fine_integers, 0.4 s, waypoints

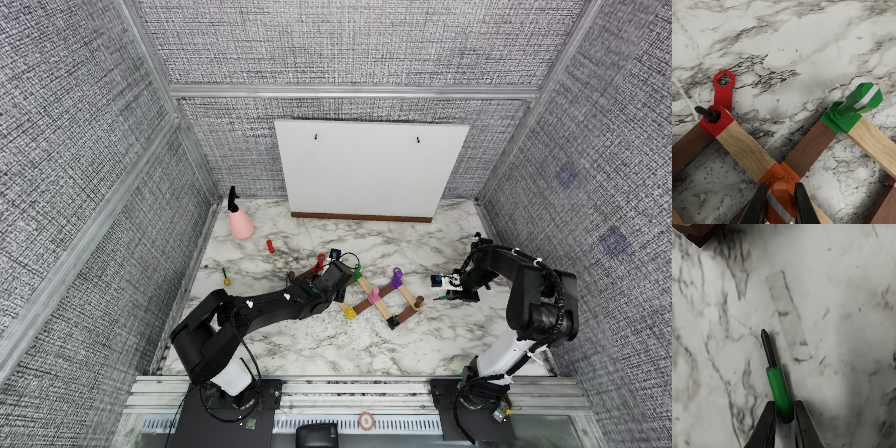R 283 -326 16, 2 27 -96, 100 -4 1, 13. L 301 66 79, 65 -16 -75, -25 -97 0, 19. Camera -124 59 886, 64 0 -77, 0 -100 0
28290,-32554,1577,-21285,-20389,-3006,1334,30133,6570,7876,28345,-3531,10815,1921

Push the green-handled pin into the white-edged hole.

28249,-32114,1744,-20134,-18347,-5569,1256,29967,6689,7783,28426,-3567,10712,971
